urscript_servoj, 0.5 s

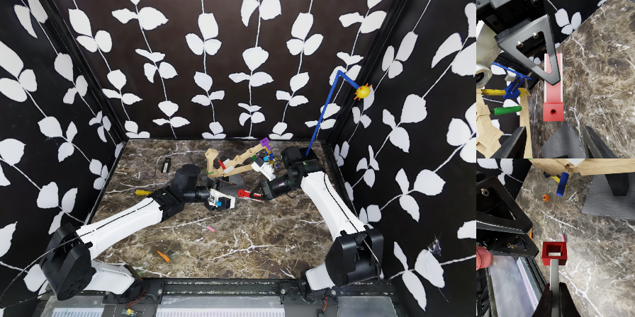R joints 13 85 76 -65 -49 -14, 266 -110 223, 1 78 -62, 55 -52 -65, 8. L joints -40 82 57 -3 30 65, 271 -33 224, 26 -88 -41, -71 12 -70, 57. Camera -118 -48 892, 64 -1 -77, 0 -100 1
servoj([0.2231, 1.4897, 1.3323, -1.1352, -0.8632, -0.2399]) # right
rq_move(234) # right
servoj([-0.7067, 1.4259, 0.9938, -0.0549, 0.5310, 1.1383]) # left
rq_move(100) # left

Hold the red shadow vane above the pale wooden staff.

servoj([0.2231, 1.4897, 1.3323, -1.1339, -0.8632, -0.2399]) # right
rq_move(255) # right
servoj([-0.7428, 1.5171, 1.0198, 0.0396, 0.4926, 1.1083]) # left
rq_move(98) # left
